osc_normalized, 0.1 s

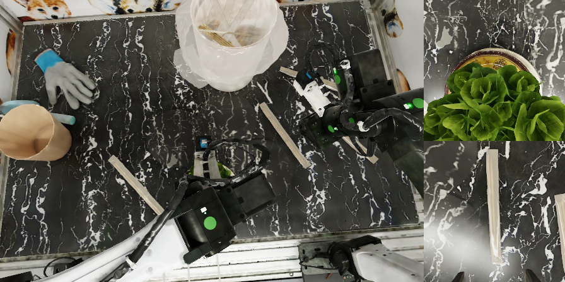R 300 -228 176, 25 13 -96, 47 -88 0, 44. L 182 9 162, 32 2 -95, 3 -100 -1, 79. Camera 136 0 746, 24 -1 -97, -7 -100 -1

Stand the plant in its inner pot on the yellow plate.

[0.000, 0.000, 0.000, 0.000, 0.000, 0.000, 0.03, 0.000, 0.000, 0.000, 0.000, 0.000, 0.000, -0.58]
